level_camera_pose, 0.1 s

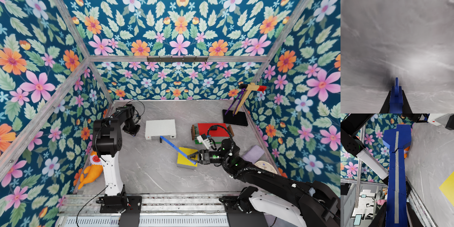R 99 618 224, -98 17 7, 19 94 29, 25. L -259 788 450, 0 100 -4, 96 -1 -27, 12. Camera 804, 0 77 63, 100 0 0
R525654306402517507519594529025 L435697362500600496596499473012

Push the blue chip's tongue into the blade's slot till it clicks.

R525654306402517507519594529000 L437683364500600499595500470000
